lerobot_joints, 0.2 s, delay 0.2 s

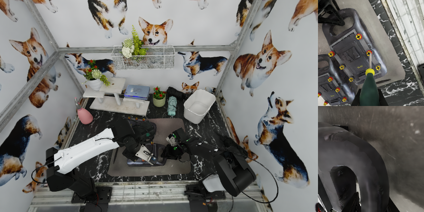R joints 28 80 34 -22 -36 35, 185 -91 39, -2 66 -75, 0 -75 -66, 32. L joints -63 93 97 -88 -2 60, 139 42 212, 8 -7 -99, -84 54 -10, 19. Camera -127 -58 880, 65 -1 -76, -2 -100 -1
{"right_j1.pos": 27.8, "right_j2.pos": 80.2, "right_j3.pos": 33.6, "right_j4.pos": -21.7, "right_j5.pos": -36.5, "right_j6.pos": 34.7, "right_grip.pos": 35, "left_j1.pos": -62.6, "left_j2.pos": 92.8, "left_j3.pos": 96.7, "left_j4.pos": -88.1, "left_j5.pos": -1.6, "left_j6.pos": 59.8, "left_grip.pos": 20}

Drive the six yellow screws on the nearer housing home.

{"right_j1.pos": 27.8, "right_j2.pos": 80.2, "right_j3.pos": 33.6, "right_j4.pos": -21.7, "right_j5.pos": -36.5, "right_j6.pos": 34.7, "right_grip.pos": 0, "left_j1.pos": -62.1, "left_j2.pos": 93.1, "left_j3.pos": 97.5, "left_j4.pos": -88.3, "left_j5.pos": 0.4, "left_j6.pos": -4.2, "left_grip.pos": 0}
